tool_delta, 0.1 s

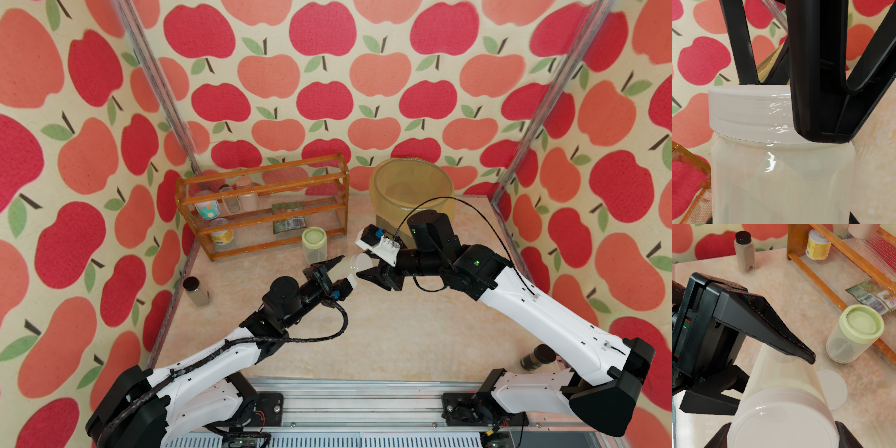R 68 577 373, -76 56 31, 33 -8 94, 54. L 22 625 392, 74 4 67, 48 67 -56, 54. Camera 883, 0 76 65, 100 0 0

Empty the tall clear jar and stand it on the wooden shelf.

R500500502507500470485 L503498500501501500482
